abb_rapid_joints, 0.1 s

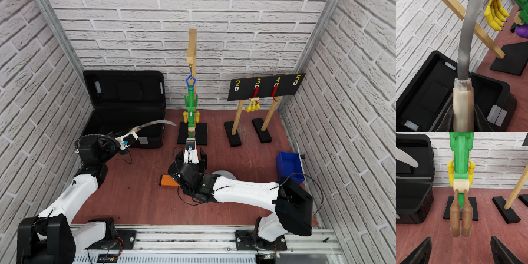R joints 67 86 56 -2 62 27, 287 -22 234, 96 1 -26, 2 -100 3, 73. L joints 4 64 34 22 34 54, 367 235 255, 86 -50 -13, -42 -53 -74, 22. Camera -140 -39 904, 62 -1 -79, 0 -100 1
T_ROB_R: MoveAbsJ [67.1,86.0,56.0,-2.1,62.0,27.3], vmax, fine, tool0;
T_ROB_R: g_MoveTo 73.4;
T_ROB_L: MoveAbsJ [3.9,64.2,33.6,22.1,33.7,53.7], vmax, fine, tool0;
T_ROB_L: g_MoveTo 22.5;

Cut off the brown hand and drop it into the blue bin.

T_ROB_R: MoveAbsJ [64.3,87.8,59.2,-4.3,58.5,29.1], vmax, fine, tool0;
T_ROB_R: g_MoveTo 74.1;
T_ROB_L: MoveAbsJ [1.3,67.2,35.0,23.4,34.0,54.4], vmax, fine, tool0;
T_ROB_L: g_MoveTo 0.0;
